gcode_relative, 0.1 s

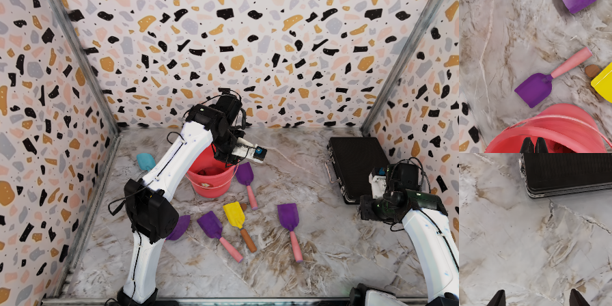R 248 -370 162, 41 -11 -91, -14 -99 6, 49. L 396 22 241, 22 -42 -88, -84 38 -39, 0. Camera -132 58 876, 65 0 -76, 0 -100 0

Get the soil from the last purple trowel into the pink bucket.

T1 G91 G1 X0.0 Y0.0 Z0.0 A0.0 B0.0 C0.0 S49.7
T2 G91 G1 X-3.3 Y-2.9 Z-8.3 A1.0 B1.9 C3.7 S13.0
